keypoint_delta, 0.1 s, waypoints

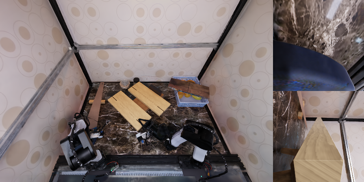R 21 752 356, -78 0 62, -1 -100 -1, 19. L -354 861 239, -11 97 -22, 40 -16 -90, 28. Camera 891, -1 76 65, 100 1 0

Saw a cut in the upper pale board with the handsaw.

R500500500500481500500519501 L499503502483503522505494470
